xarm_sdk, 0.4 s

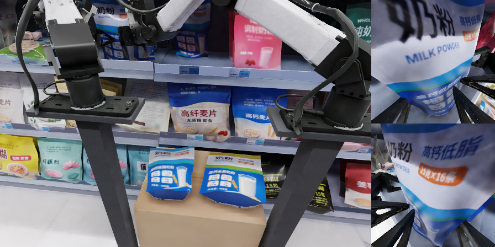R 453 313 112, 75 62 -24, 63 -77 -3, 70. L 450 409 105, 78 -58 -24, -59 -81 6, 70. Camera -362 3 282, 83 9 -56, 12 -99 1
right.set_servo_cartesian([453.3, 313.5, 111.8, -173.7, -76.2, 33.1])
right.set_gripper_position(646)
left.set_servo_cartesian([450.2, 409.4, 104.8, 165.9, -76.0, -22.4])
left.set_gripper_position(651)

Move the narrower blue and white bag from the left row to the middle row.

right.set_servo_cartesian([432.9, 333.2, 119.5, -168.7, -76.7, 30.8])
right.set_gripper_position(512)
left.set_servo_cartesian([447.7, 384.5, 101.1, 156.9, -76.3, -16.9])
left.set_gripper_position(514)
